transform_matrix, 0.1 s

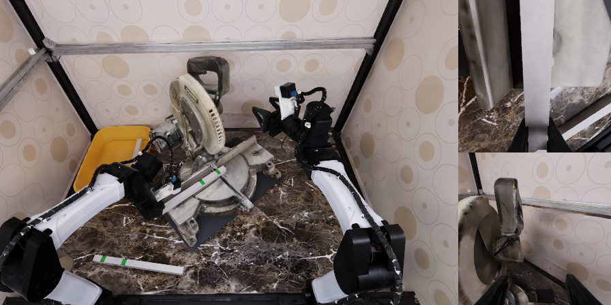R 460 -173 390, 80 60 -1, 60 -80 1, 61. L 261 172 121, 9 -11 -99, -78 -63 0, 20. Camera -129 -65 882, 64 0 -77, -1 -100 -1
right matrix: 0.004 0.598 0.802 0.460 0.011 -0.802 0.598 -0.173 1.000 0.006 -0.010 0.390; gripper: 0.061
left matrix: 0.624 -0.776 0.092 0.261 -0.768 -0.631 -0.112 0.172 0.145 -0.001 -0.989 0.121; gripper: 0.020

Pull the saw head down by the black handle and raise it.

right matrix: -0.014 0.609 0.793 0.461 -0.028 -0.793 0.609 -0.151 1.000 -0.014 0.028 0.420; gripper: 0.062
left gripper: 0.000
